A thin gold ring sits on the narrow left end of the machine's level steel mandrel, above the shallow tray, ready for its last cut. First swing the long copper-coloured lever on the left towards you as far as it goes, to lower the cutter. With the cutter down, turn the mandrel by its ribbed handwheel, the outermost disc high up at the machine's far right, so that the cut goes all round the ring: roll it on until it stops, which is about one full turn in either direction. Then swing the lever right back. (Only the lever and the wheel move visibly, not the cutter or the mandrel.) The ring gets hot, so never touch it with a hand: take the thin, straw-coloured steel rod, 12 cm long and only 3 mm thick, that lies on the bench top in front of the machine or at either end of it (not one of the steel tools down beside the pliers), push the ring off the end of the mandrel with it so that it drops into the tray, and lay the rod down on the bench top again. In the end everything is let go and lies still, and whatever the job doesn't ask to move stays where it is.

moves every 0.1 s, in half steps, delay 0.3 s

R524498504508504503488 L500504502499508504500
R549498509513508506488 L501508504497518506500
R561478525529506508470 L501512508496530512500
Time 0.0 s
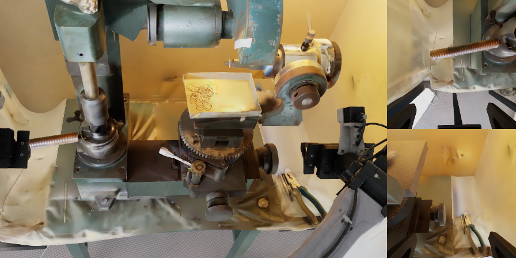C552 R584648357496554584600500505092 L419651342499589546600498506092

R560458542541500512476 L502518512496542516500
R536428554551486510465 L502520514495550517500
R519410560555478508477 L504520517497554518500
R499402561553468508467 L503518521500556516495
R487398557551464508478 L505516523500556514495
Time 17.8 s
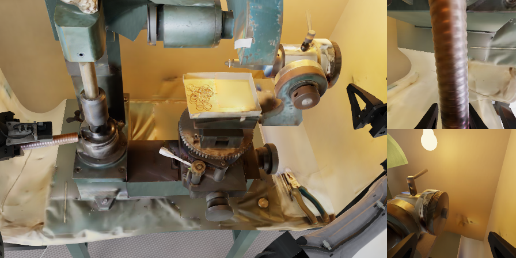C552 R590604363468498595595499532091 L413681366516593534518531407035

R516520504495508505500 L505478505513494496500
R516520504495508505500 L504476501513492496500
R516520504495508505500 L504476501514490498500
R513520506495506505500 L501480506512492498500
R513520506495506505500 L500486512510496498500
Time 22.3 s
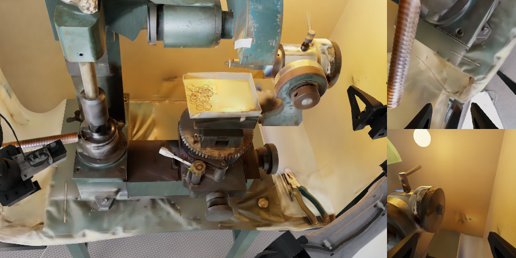C552 R592607364471500596596502529091 L426676341507590542557531424050

L487544504522438491500
L484544510524438489495
L484542514526440490495
L483540518526440488500
L483538522528440486500
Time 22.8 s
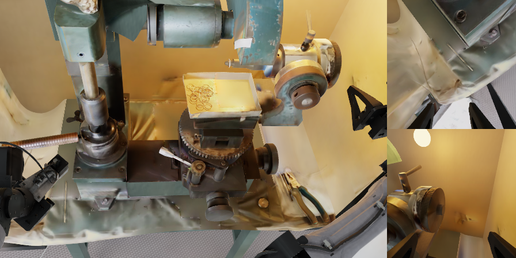C552 R592607364471500596596502529091 L428688335498588548581529449045

L484536526528440486500
L484536528531442484500
L489540533531442484500
L490544537533442485500
L501546545533446481500
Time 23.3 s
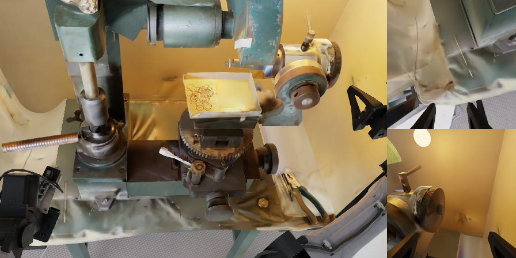C552 R592607364471500596596502529091 L428701333489584553595524481042

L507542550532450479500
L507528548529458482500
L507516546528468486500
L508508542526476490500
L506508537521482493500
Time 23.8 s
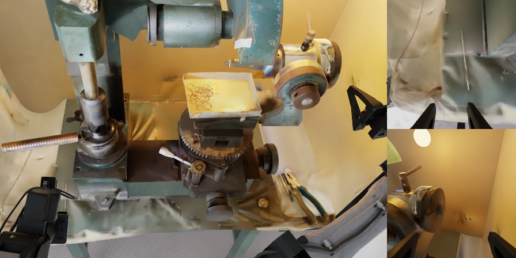C552 R592607364471500596596502529091 L430714335484581556599513510042

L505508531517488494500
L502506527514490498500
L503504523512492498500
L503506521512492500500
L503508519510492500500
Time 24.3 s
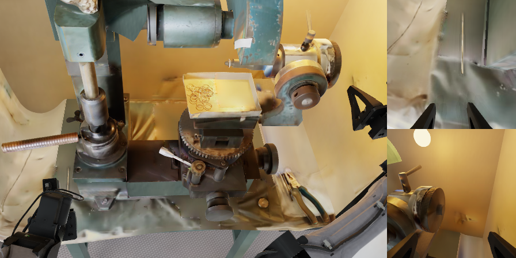C552 R592607364471500596596502529091 L433719339484578560598504520042

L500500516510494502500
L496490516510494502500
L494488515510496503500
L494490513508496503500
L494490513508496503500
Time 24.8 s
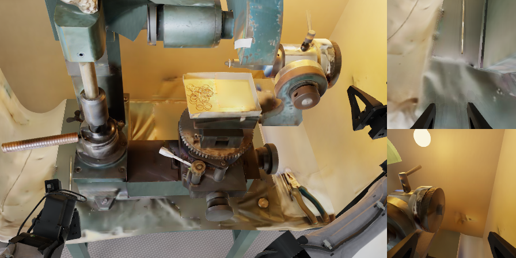C552 R592607364471500596596502529091 L435722340486578561598500522042

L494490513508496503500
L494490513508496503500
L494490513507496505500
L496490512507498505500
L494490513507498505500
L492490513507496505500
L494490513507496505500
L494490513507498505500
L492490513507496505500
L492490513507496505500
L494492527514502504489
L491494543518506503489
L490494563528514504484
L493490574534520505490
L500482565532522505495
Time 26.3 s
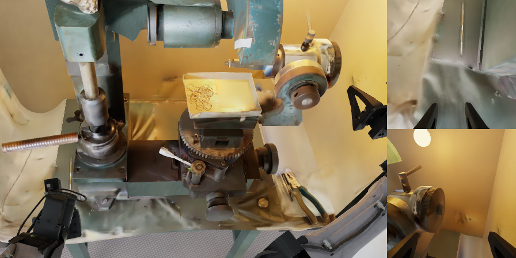C552 R592607364471500596596502529091 L435721341486576563597499523034

L508472570536522505500
L510468568536522505500
L507478562531520507500
L505478547525516506500
L506476543526514504500
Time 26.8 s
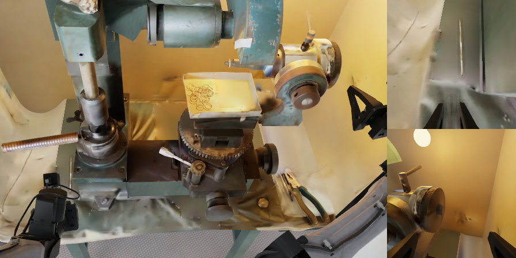C552 R592607364471500596596502529091 L432723350490569572599498516021

L506478539524512504500
L505484535521512505500
L505486533521512505500
L503484533521512505500
L502484529519510505500
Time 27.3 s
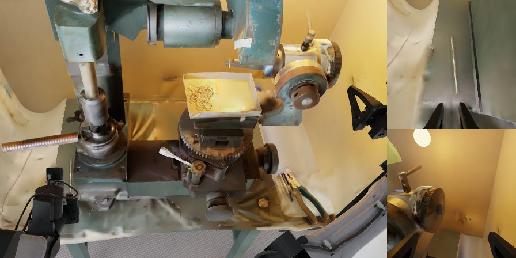C552 R592607364471500596596502529091 L433722356494561579600498509021

L503480523517506505500
L503476519513504506500
L502482514511504506500
L500486512509504505500
L500486512507502505500
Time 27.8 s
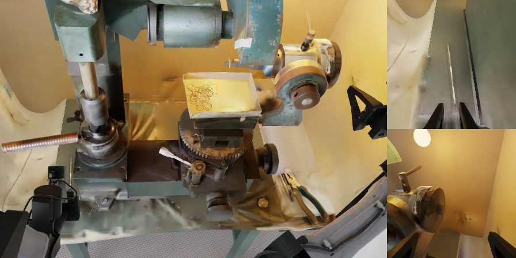C552 R592607364471500596596502529091 L433722359497556583600498505021

L500486510508502503500
L500486510508502503500
L500486510508502503500
L500486510508502503500
L500486510508502503500
L500486510508502503500
L500488510508502503500
L501492508
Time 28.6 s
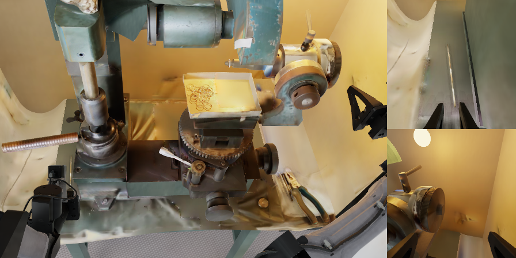C552 R592607364471500596596502529091 L433722360497556583600499505021

L501496504
hold
L500504500
L500506500
L500506498
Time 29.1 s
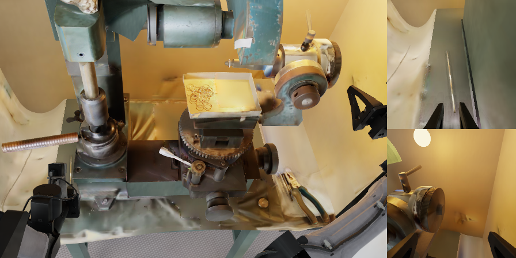C552 R592607364471500596596502529091 L433719361497552585600500504021

L500506498
L500508498
L500508498
L500508498
L500508498
L499516504
L501524508
L502528512
L501520518
L501506522
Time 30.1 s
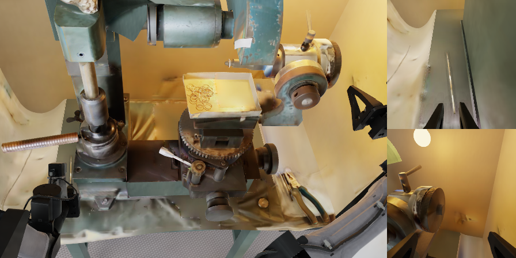C552 R592607364471500596596502529091 L434720361497552585600500504021

L500500524508500499500
L501500522508500499500
L501506520
L500506516
L500510510
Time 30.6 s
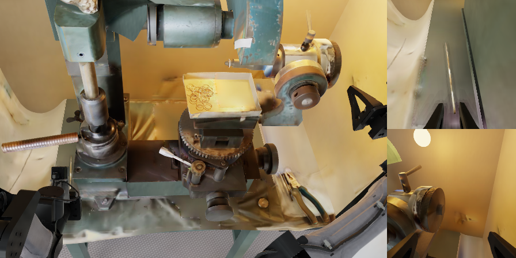C552 R592607364471500596596502529091 L434725362497554584600500503021

L499516504
L500516502
L498516500
L498516498492500501500
L498516498492500501500
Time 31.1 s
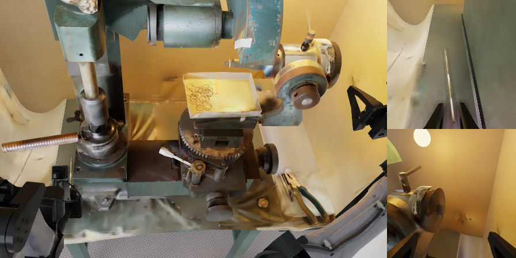C552 R592607364471500596596502529091 L434725364497550586600500503021

L498516498492500501500
L498516498492500501500
L498516498492500499500
L498516498492500499500
L498516498492500499500
L498516498492500499500
L498516498492500499500
L498516498492500499500
L499516496492500501500
L501516494492500501500
L499514492494500501500
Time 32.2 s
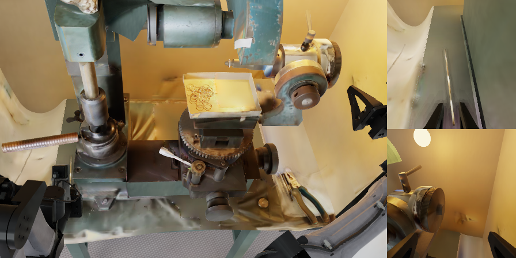C552 R592607364471500596596502529091 L434725364497550587600500503021

L500514490494500501500
L500514490494500501500
L500514490494500501500
L500514490494500501500
L500514490494500501500
L500514490494500501500
L500514490494500499500
L500514490494500499500
L500514490494500499500
L500514490494500499500
L500514490494500499500
L500514490494500499500
L500514490494500499500
L500514490494500499500
L502512490494500499500
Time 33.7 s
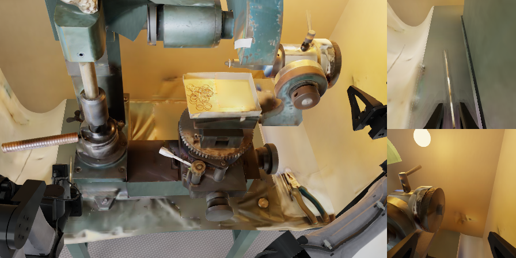C552 R592607364471500596596502529091 L434725365497550587600500503021

L500512490494498501500
L500512490494498501500
L500512490494500501500
L499512492494500501500
L501512492494498499500
L501512492
L499510492
L499510492
L501510492
L501510492
L501510492
L501510492
L499510492
L499514492
L499516492
L499516492496500501489
L499516492494500501489
L503516490492500499494
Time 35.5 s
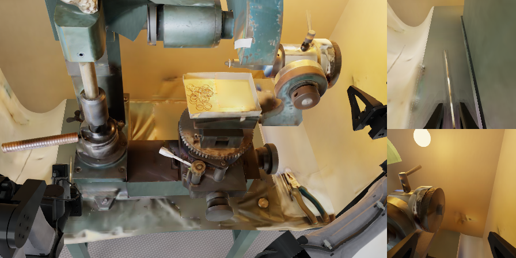C552 R592607364471500596596502529091 L434725365498550587600500503021

L506516489492502499500
L506516489492502499500
L506516489492502499500
L506516489492502499489
L506516489492502499489
L506516489492502499500
